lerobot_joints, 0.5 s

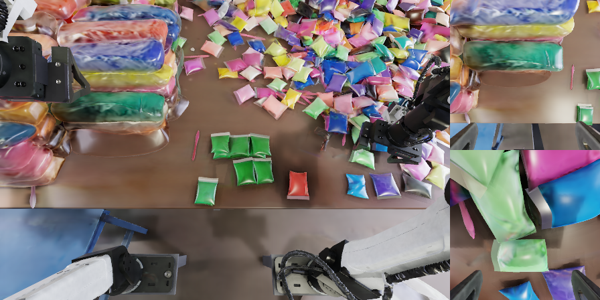R joints -32 108 76 -58 0 -9, 286 -398 46, -1 0 -100, -39 -92 0, 87. L joints 13 77 99 -85 5 12, 273 264 309, 47 2 -88, 0 -100 -2, 94. Camera 53 -1 552, 43 0 -90, 0 -100 0
{"right_j1.pos": -32.4, "right_j2.pos": 108.0, "right_j3.pos": 76.0, "right_j4.pos": -58.4, "right_j5.pos": 0.2, "right_j6.pos": -9.3, "right_grip.pos": 92, "left_j1.pos": 13.1, "left_j2.pos": 76.8, "left_j3.pos": 99.2, "left_j4.pos": -84.5, "left_j5.pos": 5.0, "left_j6.pos": 12.0, "left_grip.pos": 100}

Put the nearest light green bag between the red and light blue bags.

{"right_j1.pos": -32.2, "right_j2.pos": 109.7, "right_j3.pos": 72.1, "right_j4.pos": -53.1, "right_j5.pos": -0.1, "right_j6.pos": -10.7, "right_grip.pos": 93, "left_j1.pos": 13.1, "left_j2.pos": 76.8, "left_j3.pos": 99.2, "left_j4.pos": -84.5, "left_j5.pos": 5.0, "left_j6.pos": 12.0, "left_grip.pos": 100}
